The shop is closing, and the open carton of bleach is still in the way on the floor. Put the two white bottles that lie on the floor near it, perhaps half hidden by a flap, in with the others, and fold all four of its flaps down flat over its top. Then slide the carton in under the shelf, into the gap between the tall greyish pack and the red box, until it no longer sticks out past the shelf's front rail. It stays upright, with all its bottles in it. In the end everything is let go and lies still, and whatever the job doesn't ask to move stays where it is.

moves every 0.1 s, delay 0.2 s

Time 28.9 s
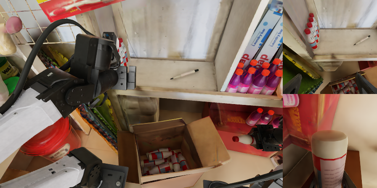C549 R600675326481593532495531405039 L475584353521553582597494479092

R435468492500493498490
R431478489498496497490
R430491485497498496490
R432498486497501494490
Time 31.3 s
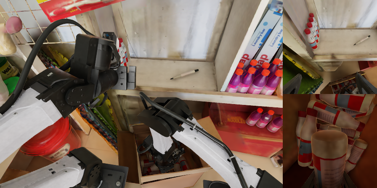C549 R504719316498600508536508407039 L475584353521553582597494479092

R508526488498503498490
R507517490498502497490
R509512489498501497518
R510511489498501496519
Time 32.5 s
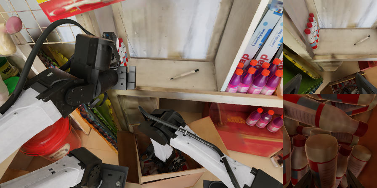C549 R505734311498600503532504405056 L475584353521553582597494479092

hold
hold
hold
R501488500
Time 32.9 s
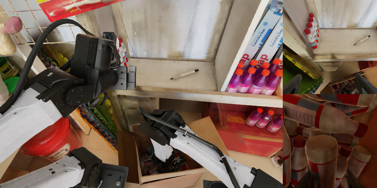C549 R506735311498600504532504405056 L475584353521553582597494479092

R501476501
R499453506501499500493
R492434516503497502493
R486421530507495505486
R486417537509493506486
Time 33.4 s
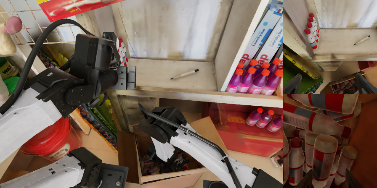C549 R509728308502600501532500405052 L475584353521553582597494479092

R492417540511493504486
R497419538512492503486
R499420537515492503486
R499419537518493503486
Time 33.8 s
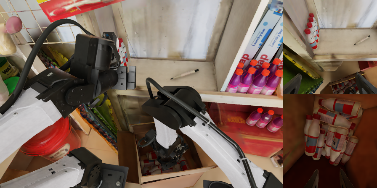C549 R506702317497600509536509407031 L475584353521553582597494479092

R500417535521495502487
R502417532523498502489
R503419533525500502492
R504421534526502502495
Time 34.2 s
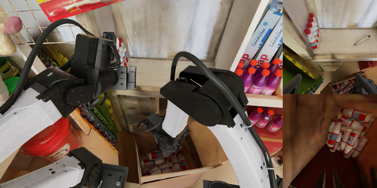C549 R505677327492596527540528412009 L475584353521553582597494479092

R504441540521502501500
R504460546517502500500
R504490546511501499500
R498506547510500499500
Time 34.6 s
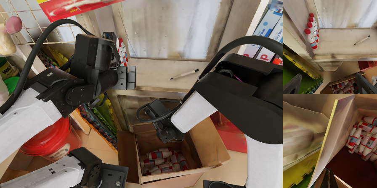C549 R505656337489587548536549420000 L475584353521553582597494479092

R500525521504499498500
R504533499500498497500
R505524478497498498500
R508519461493498497500
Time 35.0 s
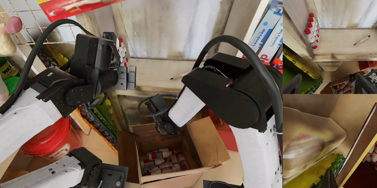C549 R504659348490582556534556424000 L475584353521553582597494479092

R506519454490499498500
R504521457490500499500
R503529465489501500500
R504539468487501500500
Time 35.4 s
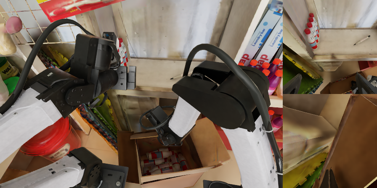C549 R506668337492586550538549421000 L475584353521553582597494479092

R503537476488501500500
R499529485491501502500
R498504496496499504513
R498485502500496506513
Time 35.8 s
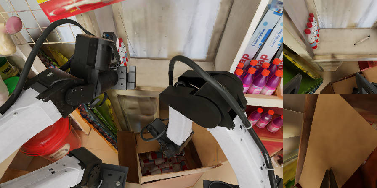C549 R509681327497593538539536415000 L475584353521553582597494479092

R516473501502489508527
R534464501505482509519
R551461503509474509527
R557463500511467508519
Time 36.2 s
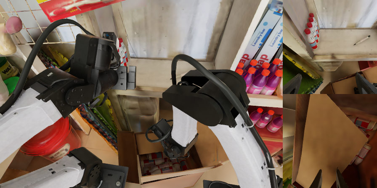C549 R513678325491592537539538416026 L475584353521553582597494479092

R561468496513462507524
R556469495516458507516
R552466498522455508507
R548463500527453509500
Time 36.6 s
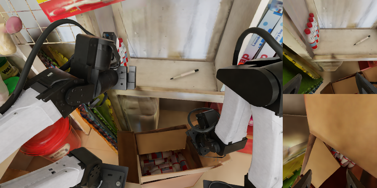C549 R536670326479589542545546424057 L475584353521553582597494479092

R544464507535453510500
R548463517543455510500
R543478517549459510500
R537494511550463511500
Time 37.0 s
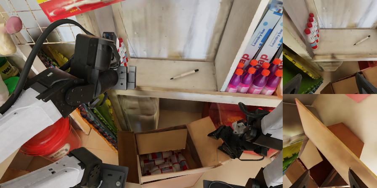C549 R560665321455581537558558442064 L475584353521553582597494479092

R523503509548470509500
R515507510545477506500
R509501512538486499500
R506492513529493496500
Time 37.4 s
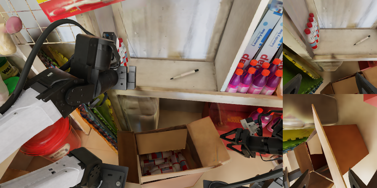C549 R570668320430560539555580476064 L475584353521553582597494479092

R505487512519497497500
R506489510513500499500
R504490508509501501500
R504491507508502501500
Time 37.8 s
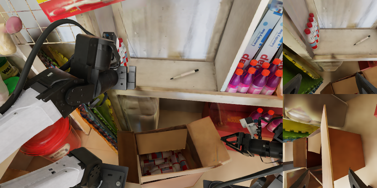C549 R571670321426552543558582500064 L475584353521553582597494479092

R504492506506502501500
R503494504504502501500
R502496503
R501498502
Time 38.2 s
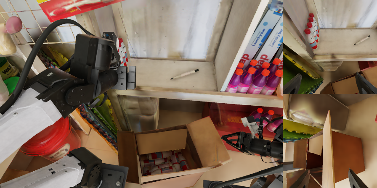C549 R571668322426549546557582504064 L475584353521553582597494479092

hold
hold
hold
R494501505
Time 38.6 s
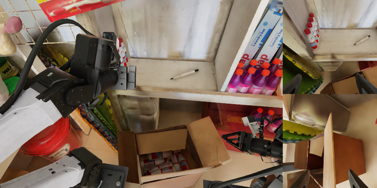C549 R571668322426548548557582505064 L475584353521553582597494479092

R487503510
R479503511498500502492
R473502511496500504492
R475503510495501504487
R476503509494502504491
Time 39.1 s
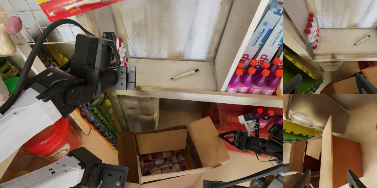C549 R570670325428549549560580509060 L475584353521553582597494479092

R477499506494503502484
R477496503493503501488
R480490500493503500484
R485487499494502498484
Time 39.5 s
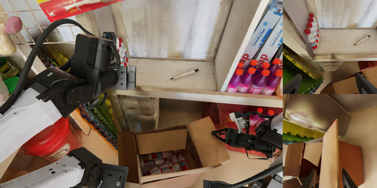C549 R562671330429550550562577511039 L475584353521553582597494479092

R491491498494502499484
R495497498495502500485
R498501498496502500488
R497501497497501499491
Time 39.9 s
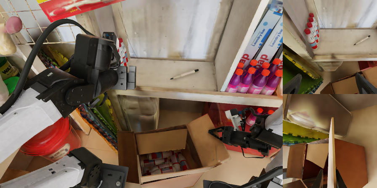C549 R558668331430552549564577509018 L475584353521553582597494479092

R497501497497500499493
R497501497497500500495
R498502497497501500495
R503502497497502500494
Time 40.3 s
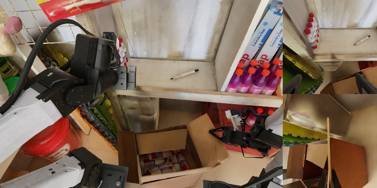C549 R558667331431552550564576508007 L475584353521553582597494479092

R507503496497503500494
R512503495497504500494
R515503494497504500494
R520503493498506499494
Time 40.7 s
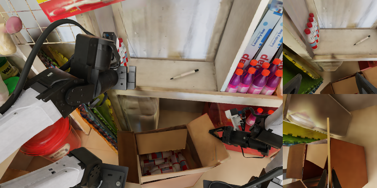C549 R558667331431552550564576509007 L475584353521553582597494479092

R524503495499507498494
R526504495499508498494
R528503496499509497494
R530504497500509497494
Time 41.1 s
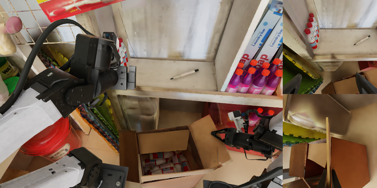C549 R560667328431552550562578505007 L475584353521553582597494479092

R531503497500510497494
R532503497500510497494
R532503497500510497494
R532503497500510497494
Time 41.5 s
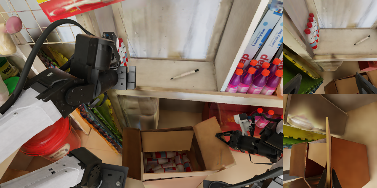C549 R564667326433552553562578502007 L475584353521553582597494479092

R532503497500510497494
R531503498500510497494
R530503498500509497494
R529503499500509497494
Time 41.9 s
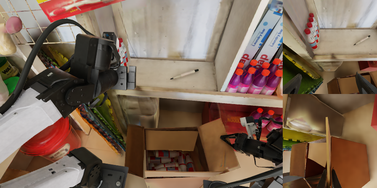C549 R568667324436552557562578498007 L475584353521553582597494479092

R528503499500509497494
R525503501500507497494
R523503502500507497494
R521503503500506497494
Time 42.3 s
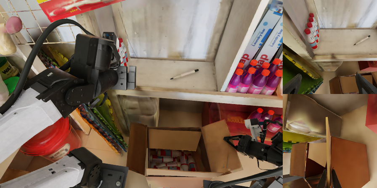C549 R571667322439552560562578495007 L475584353521553582597494479092

R521503503500506497494
R521503503500506497494
R521503503500506497494
R521503503500506497494
R521503503500506497494
R521503503500506497494
R520503503500506497494
R521503503500506497494
R521503503500506497494
R520503503500506497494
R500500500500500500494
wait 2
R502500500
R508500499500502500494
R513500498500504500494
R519500498501505499494
R524500497501507499494
R528501499501508499494
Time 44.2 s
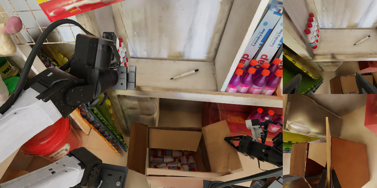C549 R571667321439552560562578495007 L475584353521553582597494479092

R531500501501508499494
R533500502501509499494
R535500503502509499494
R537500504502510499494
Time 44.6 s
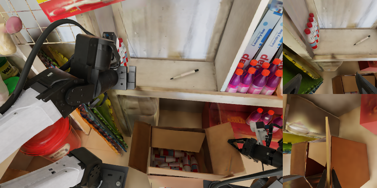C549 R574667319441553561561578492007 L475584353521553582597494479092

R538500505502511499494
R539500505502511499494
R540499505502511499494
R541499506502511499494
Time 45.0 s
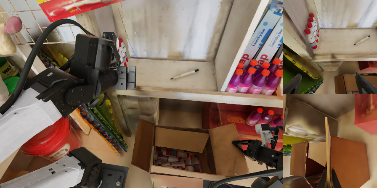C549 R578667317444553563561578489007 L475584353521553582597494479092

R540499506503511499493
R536498507503510499493
R533498508503509499493
R523498507503506499493
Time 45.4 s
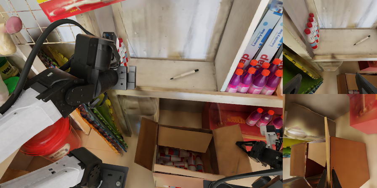C549 R581667316446553565561578486007 L475584353521553582597494479092

R516498505503504499493
R508498503503502499493
R501498502503500499493
R501498502
R501498502
R502499502
R502499502
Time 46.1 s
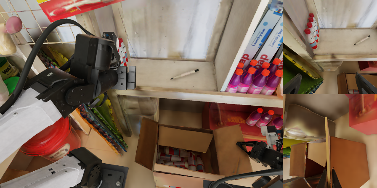C549 R581667316446553565561578486007 L475584353521553582597494479092

R502499502
R502499502
R502499501
R502499501
R502499501
R502499501
R502499502
R502499501
R502499501
R489490501495498499514 L502510497497501500500
R476480502488495497509 L504521493494501500500
R463473501484493495520 L509541486487502500500
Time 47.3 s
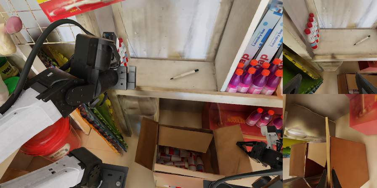C549 R581667316447553566561578487008 L475584353521553582597494479092

R457477499482492494513 L512557480481503500500
R454486494483496494522 L516569475477504500500
R453491492485498494515 L519574471474505498500
R451498491486500494517 L521576468473505498500
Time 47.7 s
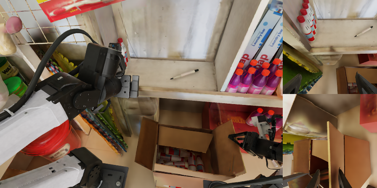C549 R571657319445561557568573487033 L477596350521563575597493478092

R451504492487502494511 L522574468473505497500
R453514493486504493507 L522573468474504496500
R457523493483506493500 L520574466473504496500
R465535493481507492500 L516573466474504496500
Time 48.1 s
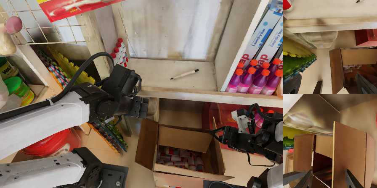C549 R554653320447567552575566492054 L483621342524581553596488475092

R473545492480508490500 L513572466474505497500
R484553489481508488500 L505567472478504496500
R492554494486507487500 L498563479481502496500
R500546498490506487500 L503554481485502497500
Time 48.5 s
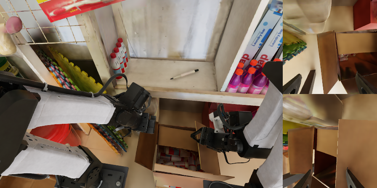C549 R539661321449575542578561487056 L489646335528590532595479475092

R503539497492505488500 L513547482488503498500
R511516498496504490505 L528524481492504499500
R517498497498503492505 L538504480494504500500
R533486496501502493511 L549484489499503499500
